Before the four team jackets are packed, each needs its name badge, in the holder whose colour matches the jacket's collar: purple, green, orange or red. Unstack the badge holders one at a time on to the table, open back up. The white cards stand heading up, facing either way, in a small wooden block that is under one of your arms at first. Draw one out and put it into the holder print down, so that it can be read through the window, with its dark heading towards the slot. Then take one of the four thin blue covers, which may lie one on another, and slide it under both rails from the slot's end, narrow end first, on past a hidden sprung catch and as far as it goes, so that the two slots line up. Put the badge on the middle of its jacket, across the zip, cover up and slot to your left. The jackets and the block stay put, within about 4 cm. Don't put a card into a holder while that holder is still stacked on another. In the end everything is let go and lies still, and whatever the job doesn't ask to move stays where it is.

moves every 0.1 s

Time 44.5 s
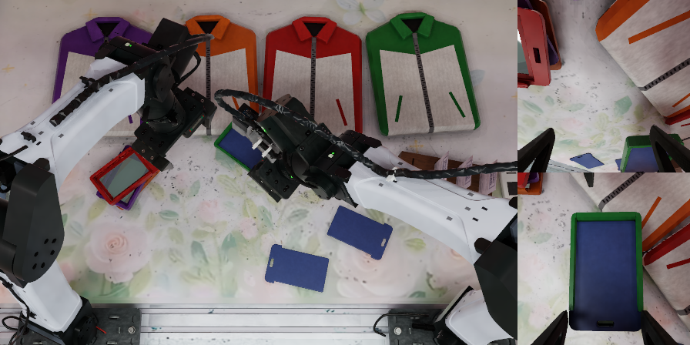C572 R504701321466588532564497577067 L466700327515599493565496576089

R543503524496514486490 L458498485502520508500
R543505524495514485490 L458498487503521508500
R540506523495514486490 L460497488503520507500
R543509524494515485490 L459497489504521507500
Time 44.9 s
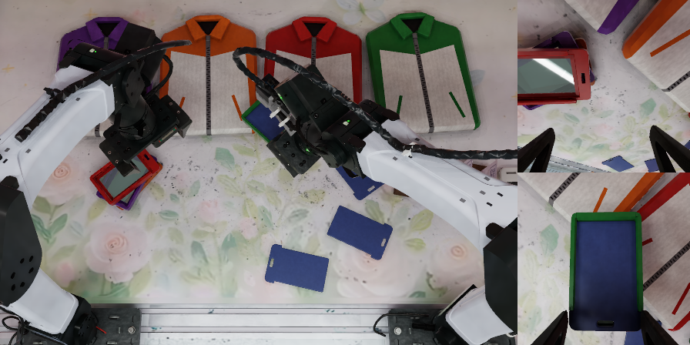C572 R514697330478591535573492568067 L455697323509599494577496563089

R545511523493515484490 L458498489504522508500
R543511522493514485490 L459499488504521508500
R544510523494514485490 L464506490504521508500
R545509522493515484490 L469513492503520507500
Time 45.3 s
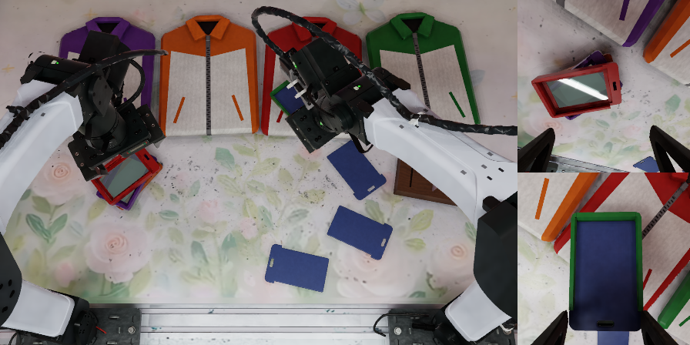C572 R525696339492594534581486557067 L444696319504600497588497548089

R543509521493514485490 L474519495503519507500
R544509521493515485490 L482516501504531505500
R546510520493515484490 L489510505504543504500
R544510518492514484490 L494505508505549503500
